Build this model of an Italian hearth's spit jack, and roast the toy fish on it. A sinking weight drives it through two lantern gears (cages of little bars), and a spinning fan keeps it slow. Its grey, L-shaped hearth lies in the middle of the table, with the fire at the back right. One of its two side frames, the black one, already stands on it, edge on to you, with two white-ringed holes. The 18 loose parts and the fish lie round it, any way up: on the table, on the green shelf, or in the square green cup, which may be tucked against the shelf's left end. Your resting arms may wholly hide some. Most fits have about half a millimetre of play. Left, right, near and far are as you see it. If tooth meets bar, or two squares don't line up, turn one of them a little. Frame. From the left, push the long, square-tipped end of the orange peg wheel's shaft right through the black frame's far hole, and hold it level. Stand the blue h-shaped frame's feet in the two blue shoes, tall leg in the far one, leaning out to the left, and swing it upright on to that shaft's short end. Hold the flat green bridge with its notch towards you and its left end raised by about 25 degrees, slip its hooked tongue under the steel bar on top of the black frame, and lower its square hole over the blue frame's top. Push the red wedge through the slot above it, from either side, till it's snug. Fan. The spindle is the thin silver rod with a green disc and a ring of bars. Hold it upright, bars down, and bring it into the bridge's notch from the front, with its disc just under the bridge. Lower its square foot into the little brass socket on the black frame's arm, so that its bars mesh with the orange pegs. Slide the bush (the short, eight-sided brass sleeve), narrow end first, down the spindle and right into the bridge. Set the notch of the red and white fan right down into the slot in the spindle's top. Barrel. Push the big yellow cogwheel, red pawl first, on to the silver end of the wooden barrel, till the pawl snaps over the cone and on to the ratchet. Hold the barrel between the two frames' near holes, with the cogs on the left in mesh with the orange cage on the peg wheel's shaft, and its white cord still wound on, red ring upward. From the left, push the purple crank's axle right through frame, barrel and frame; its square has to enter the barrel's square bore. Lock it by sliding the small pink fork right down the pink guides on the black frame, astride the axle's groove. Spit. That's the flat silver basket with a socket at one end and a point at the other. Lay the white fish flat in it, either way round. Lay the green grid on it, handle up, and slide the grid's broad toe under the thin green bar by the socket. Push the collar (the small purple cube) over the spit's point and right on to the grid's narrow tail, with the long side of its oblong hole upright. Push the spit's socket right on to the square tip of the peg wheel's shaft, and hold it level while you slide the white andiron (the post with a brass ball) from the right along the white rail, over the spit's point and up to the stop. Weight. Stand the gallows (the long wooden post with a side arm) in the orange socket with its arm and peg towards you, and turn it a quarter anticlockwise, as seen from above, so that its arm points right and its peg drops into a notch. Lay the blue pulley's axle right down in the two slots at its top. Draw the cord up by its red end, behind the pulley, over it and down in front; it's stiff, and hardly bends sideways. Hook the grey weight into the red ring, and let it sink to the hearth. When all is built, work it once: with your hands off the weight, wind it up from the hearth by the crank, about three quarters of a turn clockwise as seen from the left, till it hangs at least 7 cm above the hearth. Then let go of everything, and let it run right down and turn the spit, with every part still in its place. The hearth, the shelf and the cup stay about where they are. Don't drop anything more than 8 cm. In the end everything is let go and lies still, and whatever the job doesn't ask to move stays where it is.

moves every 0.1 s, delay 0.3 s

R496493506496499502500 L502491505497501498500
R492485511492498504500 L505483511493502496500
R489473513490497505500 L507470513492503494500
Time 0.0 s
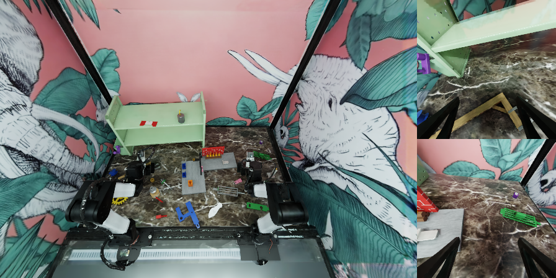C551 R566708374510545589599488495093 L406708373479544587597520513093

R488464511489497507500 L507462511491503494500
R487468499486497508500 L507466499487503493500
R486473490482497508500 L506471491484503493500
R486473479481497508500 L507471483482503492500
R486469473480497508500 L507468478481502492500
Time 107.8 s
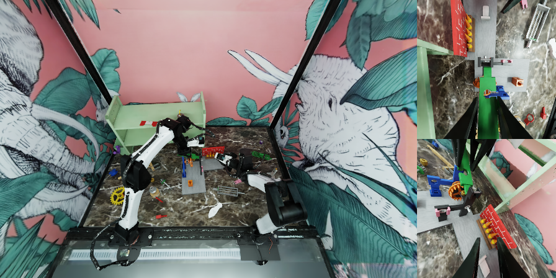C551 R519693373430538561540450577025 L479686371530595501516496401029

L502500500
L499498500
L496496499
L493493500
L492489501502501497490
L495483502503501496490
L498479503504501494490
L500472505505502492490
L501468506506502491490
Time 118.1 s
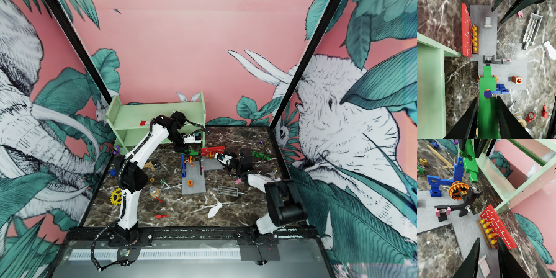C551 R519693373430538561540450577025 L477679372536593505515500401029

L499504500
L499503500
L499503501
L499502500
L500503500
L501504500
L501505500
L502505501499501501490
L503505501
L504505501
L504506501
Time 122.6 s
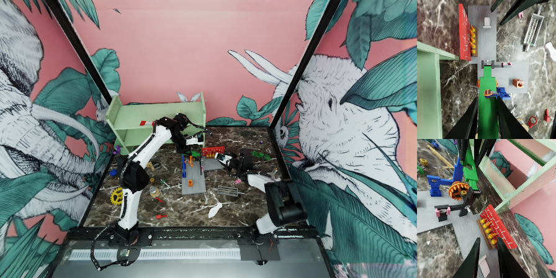C551 R519693373430538561540450577025 L480682372536593504514499401029

L502498493498502499490
L502498490497502499490
L502498487496503499490
L503498487496503499490
L501497491497502499490
L500496494498501499490
L499496496
L499496499500501499490
L499496502501500499490
L499496502
L501497501
L504498500
L507499500
L509500501
L511501501
L509501501
L510502501
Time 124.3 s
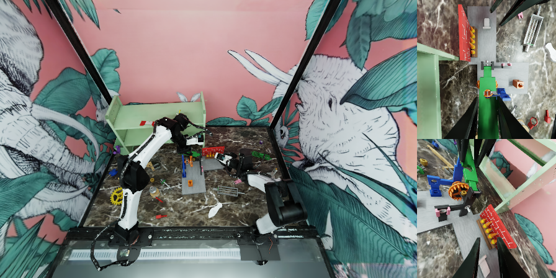C551 R519693373430538561540450577025 L480683372537593504513499401029

L512502501
L511502501
L511501501500501499490
L511501500500501498490
L511501500
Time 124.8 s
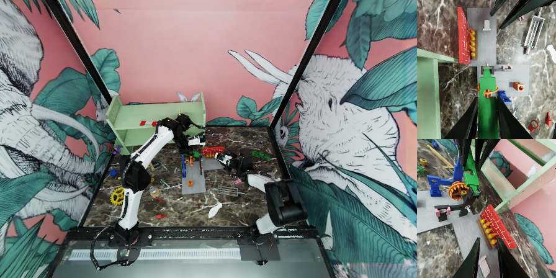C551 R519693373430538561540450577025 L483684373536593505513500401029

L514500500500502497490
L516500500500502496490
L518500500500503495490
L518500500500503495490
L518500501500503495490
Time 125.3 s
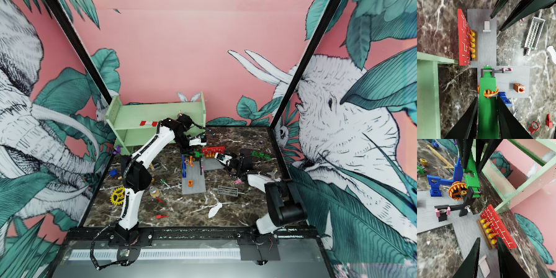C551 R519693373430538561540450577025 L484684373536593505513500401029

L515500501500502496490
L512500502501502496490
L509500502501501497490
L507500502500501498490
L504501502500500499490
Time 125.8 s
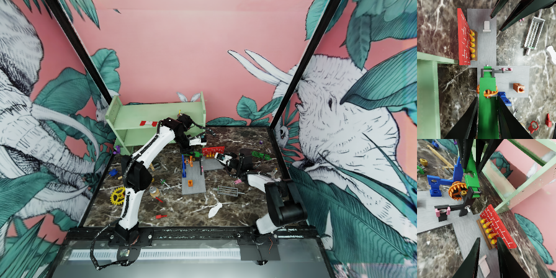C551 R519693373430538561540450577025 L484684373536593504513499401029

L501500502
L498500502500499501490
L498501502
L499500501
hold
L499500502
L499500502
L499500501
L499500502
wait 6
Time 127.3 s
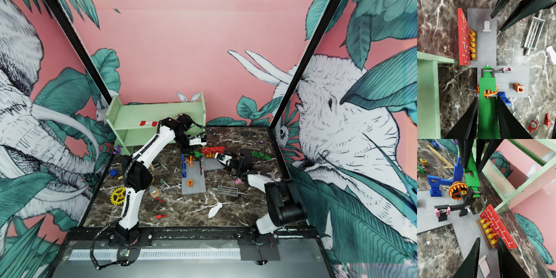C551 R519693373430538561540450577025 L484684373536593504514499401029

L499502500501500497490
L498502500501500494490
L498502499502501491490
L499502498502501489490
L499502498501501487490
L498503498501501486490
L499502498501502490490
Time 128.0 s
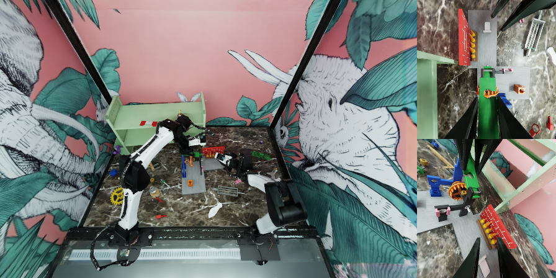C551 R519693373430538561540450577025 L483685373541591505514499401029

L500500498501502494490
L500499498501502497490
L500499498501502498490
L500499498501502498490
L500499498501501498490
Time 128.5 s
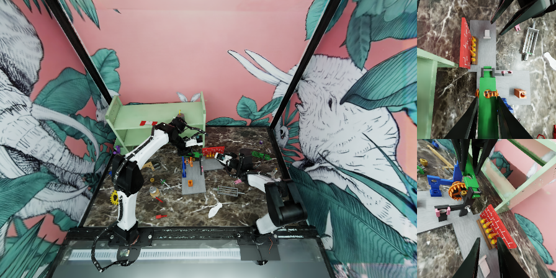C551 R519693373430538561540450577025 L483686373549587506515498401029

L500499498
L500499498
L500499498
L500499498
L500499498
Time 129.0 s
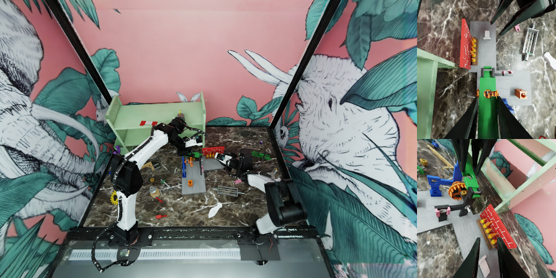C551 R519693373430538561540450577025 L483686373551586506514499401029

L500499498
L500499498
L500499498
L500499498
L500499498
L500499498
L500499498
L500499498
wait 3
L499500500500501497490
L498501500501501493490
L498502500501501491490
L499502501501501490490
L499503501501501490490
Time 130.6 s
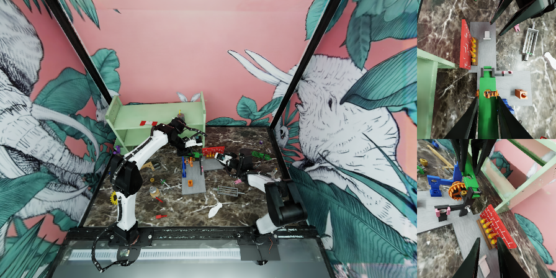C551 R519693373430538561540450577025 L483686373552585507514499401029

L500503501501501490490
L500503501502501490490
L500503501502501491490
L500504501502501491490
L501504501501501491490
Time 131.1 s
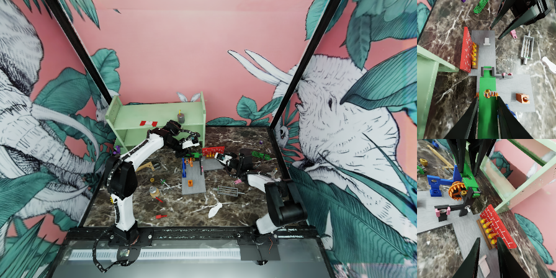C551 R519693373430538561540450577025 L482687372563578508514499401029

L501505501501501491490
L501505501501501491490
L501504501500501494490
L501504500499501497490
L501504500
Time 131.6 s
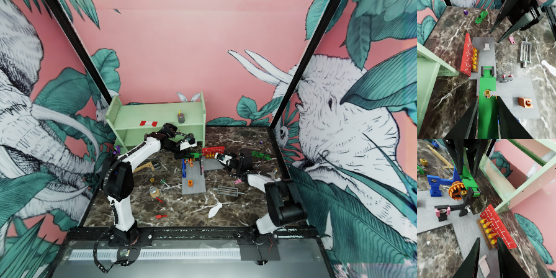C551 R519693373430538561540450577025 L481689372571570509513500401029

L501504500
L501504500
L501504500
L501504500
L501504500
L501504500
L501504499
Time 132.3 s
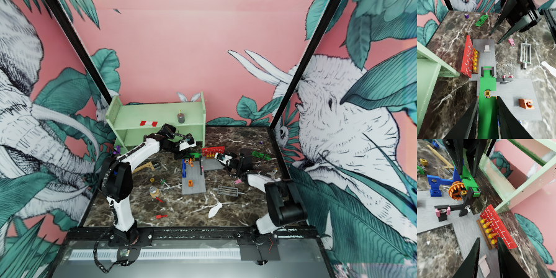C551 R519693373430538561540450577025 L481689372573568510513500401029

L501504499
L501504499
L501504499
L501503499
L501503499
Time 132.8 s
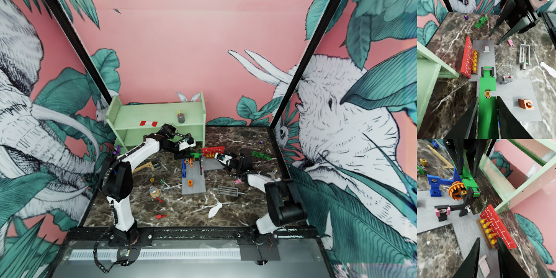C551 R519693373430538561540450577025 L481688372574567509513499401029

L500502500500500500490
L500500500
L500500500500500500514
L501500500500500500512
L501500500500500500511
L500497502
L499493503504499501500
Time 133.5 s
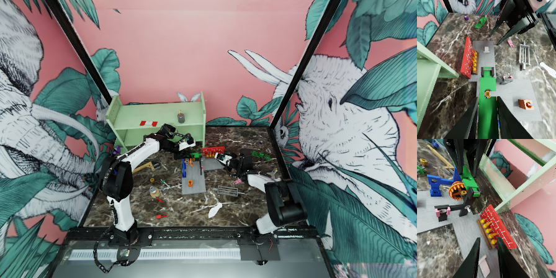C551 R519693373430538561540450577025 L481689372575566508512498401035

L499492504505499501500
L493483504506499501500
L487474503507499500500
L477465501507499500500
L468456500507498500500
L473451488512497503500
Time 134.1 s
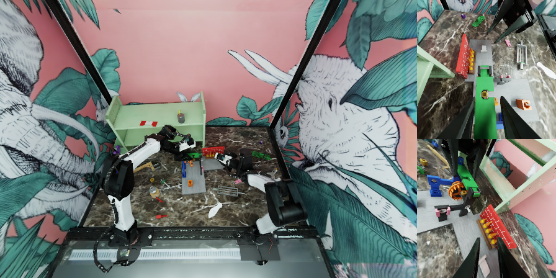C551 R519693373430538561540450577025 L482691371575566505511495401041

L484449475517496506500
L493465462516495509500
L499483458512493510500
L499499465507491511500
L493510472503489511500
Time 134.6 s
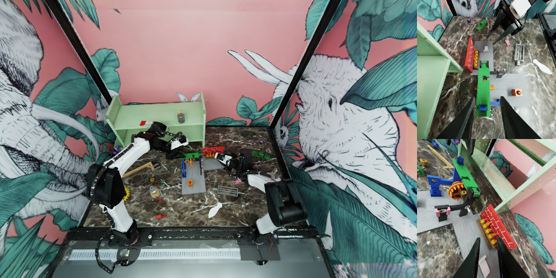C551 R519693373430538561540450577025 L473678366573567513514504401041

L489511475502488511500
L487510475502488510500
L485510475501489510500
L484512475501489510500
L482514475499489510500
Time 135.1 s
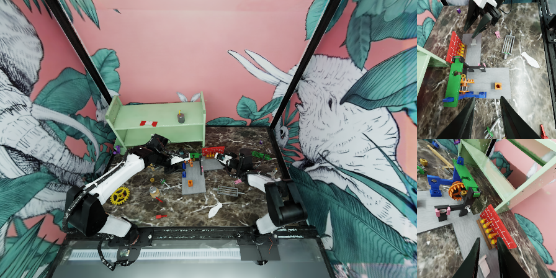C551 R519693373430538561540450577025 L473680347564575517516508402041

L479517473498490511500
L477517473497491512500
L476518474497491512500
L474518473497492512500
L472519473497492513500
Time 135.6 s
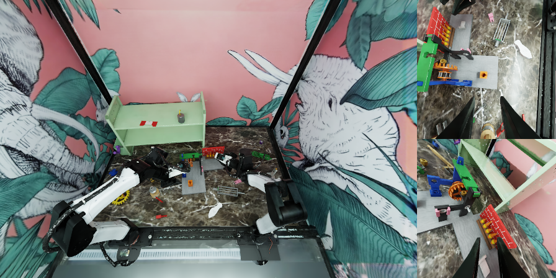C551 R519693373430538561540450577025 L468687333554583517521506402041

L471519474497492513500
L470519474497492513500
L468520474497493514500
L468519475497493514500
L467519475497494514500
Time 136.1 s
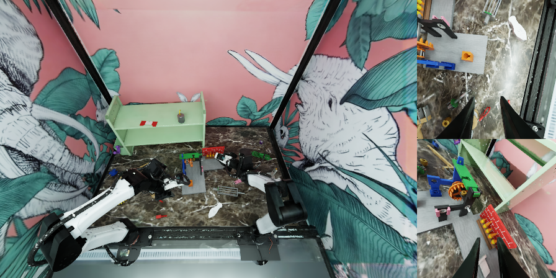C551 R519693373430538561540450577025 L460695320542590512525502403041

L466519475497494514500
L466518476497495513500
L473513484498495511500
L477511488499496509500
L479510490500496508500
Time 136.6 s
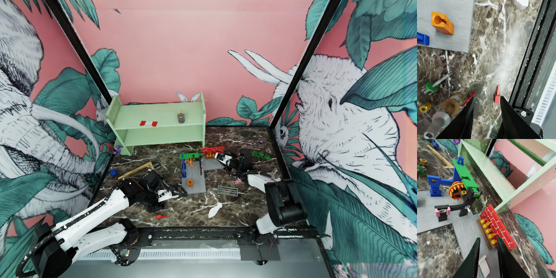C551 R519693373430538561540450577025 L450703308529595506528498404041

L480510490501497508500
L481509492501497507500
L484507494501497507500
L485507496501497506500
L486506497501497506500
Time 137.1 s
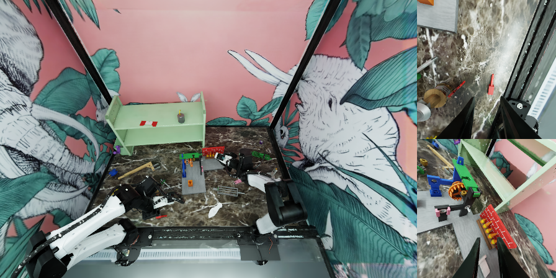C551 R519693373430538561540450577025 L444708301523597504529497404041

L486505497502497506500
L486505497502498506500
L487505497502498506500
L489504499501498505500
L491502501501498505500
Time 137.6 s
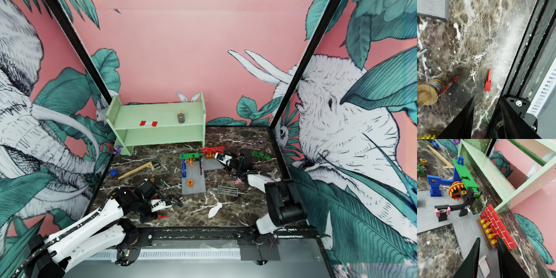C551 R519693373430538561540450577025 L441710299521598503530496405041

L492501502502497504500
L493501502502498504500
L493501502502498504500
L493501502502498504500
L495501502501498503500
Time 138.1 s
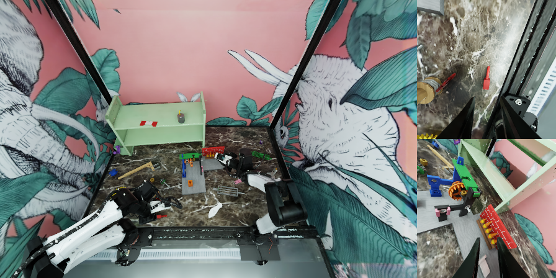C551 R519693373430538561540450577025 L440710298520598502530496405041

L497500501
hold
hold
hold
hold
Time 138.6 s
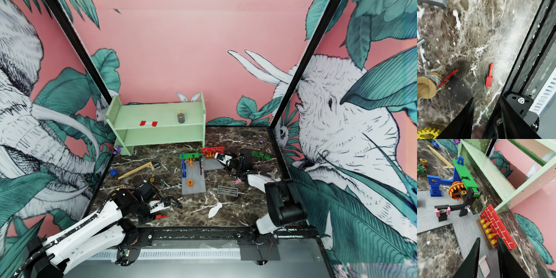C551 R519693373430538561540450577025 L438711298516599504532499405041

L501510500501500500500
L502518499501500501500
L502519499
L505516503
L507513506503498499500
L507513506503499499500
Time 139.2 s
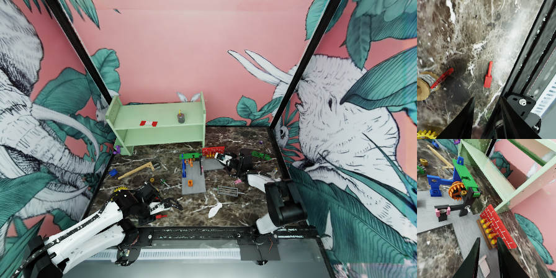C551 R519693373430538561540450577025 L437715296513599503532498405041

L506511506503499499500
L506509506503499498500
L506508506502499498500
L506508505
L505509504
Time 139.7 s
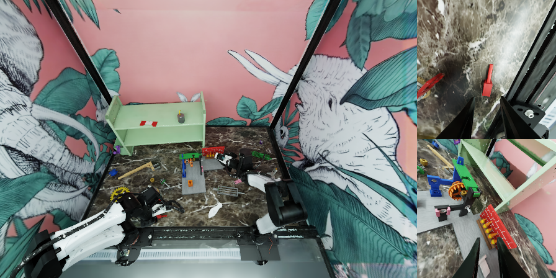C551 R519693373430538561540450577025 L438719297513599504533500406041

L505508504
L505505504
L505503504
L504501503
L503501503
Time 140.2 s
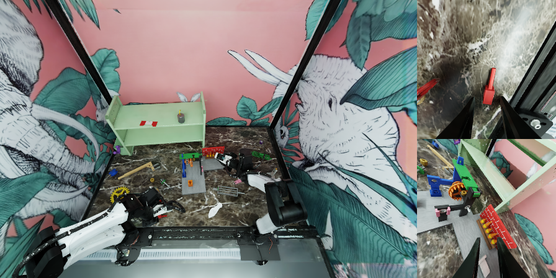C551 R519693373430538561540450577025 L438723297513599505534500406041

L503501502
L503501502
L503501502
L503501502
L503501502501501499460
L503501502501501499460
L502501500500501499482
L500501498499501500486
L499501498499501500486
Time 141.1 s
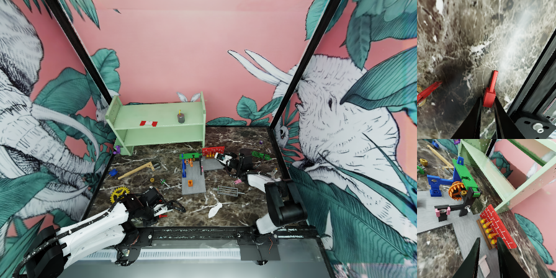C551 R519693373430538561540450577025 L439723298514599506534501406017

L499501498499500500486
L499490498
L499480497
L500468498
L500459499
L499469498
L496483495
L494494493497500503490
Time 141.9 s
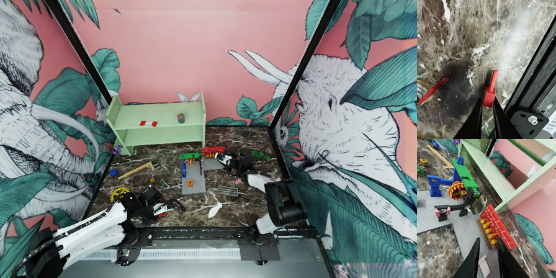C551 R519693373430538561540450577025 L440716299515599508533502406015

L497495495
L499495498
L500494499
L500494500
L500496501
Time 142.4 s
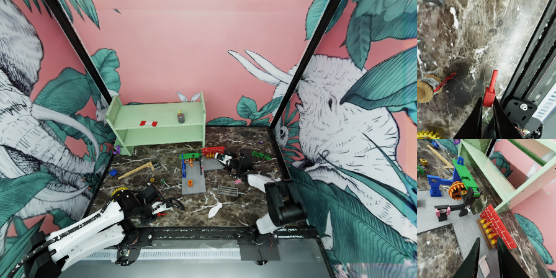C551 R519693373430538561540450577025 L439713298514599506533501406015

L500498501
hold
hold
hold
hold
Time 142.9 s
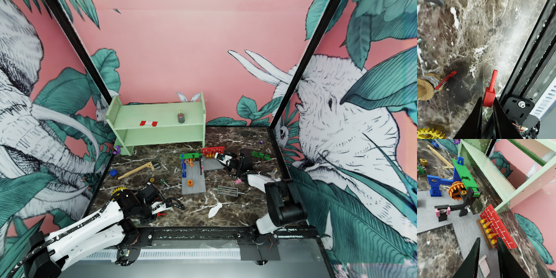C551 R519693373430538561540450577025 L439712298513599506533501406015

hold
R489494498498498500500 L503493514
R478488496497495499500 L506487527500500499490
R469482495496493498500 L508482538
R477482498497496498500 L507488527
R482480496497497498500 L508487526500504497490
R483479493495497497500 L508485527500504497490
R479472491495496497500 L509481535499502497490
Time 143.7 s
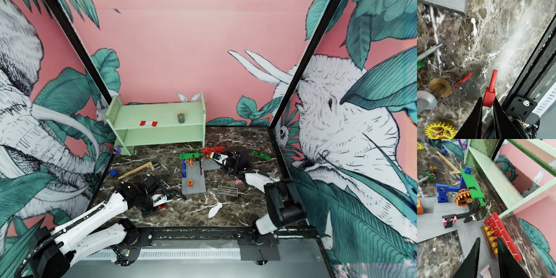C551 R511690371426539555534451580025 L440708306512599506537501407015

R484477493497497498500 L508487525499503497490
R483485490496497497500 L506488523499503498490
R480494487494496496500 L505487525498503498490
R472492484494495495500 L506484533498502498490
R480492489496497496500 L505488525498502498490
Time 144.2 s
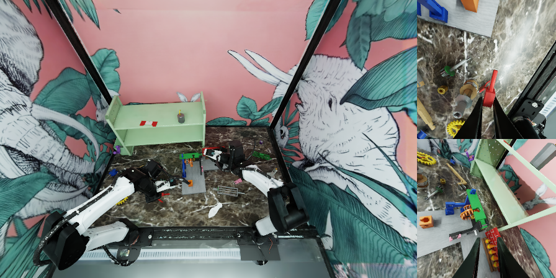C551 R503681369423541549528452583025 L443701319514599507536502407015

R483507492496498496500 L504490523498502498490
R484522494495498496500 L503490524497502498490
R479531494495497496500 L503488533497502498490
R483527496495497497500 L503492525498502498490
R483525495497498497500 L503493524498502498490
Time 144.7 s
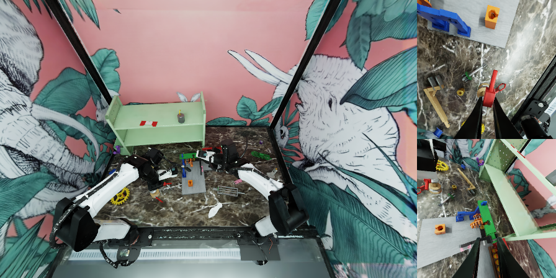C551 R494679363422546542519454587025 L444695332515599508536502407015

R482524494498498498500 L502493525497502498490
R477529490498496498500 L503491535497501497490
R483526492498497498500 L502495525497501497490
R493518498 L503498523497502497490
R499508503 L504498523497502498490
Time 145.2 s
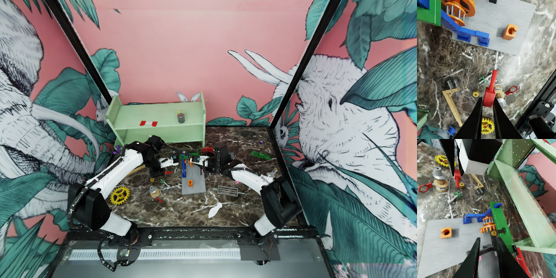C551 R484689359421551533511458590025 L445690348516598509537502407015

R500505503 L506497529497501498490
R501506502 L504500523497501498490
R501507502 L506502515497501498490
R501507501 L507502509496502498490
R501506501 L509502510497502498490
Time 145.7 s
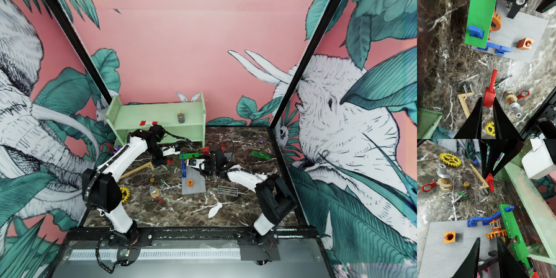C551 R482691358421552532509458590025 L446688360516598509537502407015

R501504500 L510503509497502498490
L509504505497501498490
L508503504497501498490
L507503504497501498490
L508503504497501498490
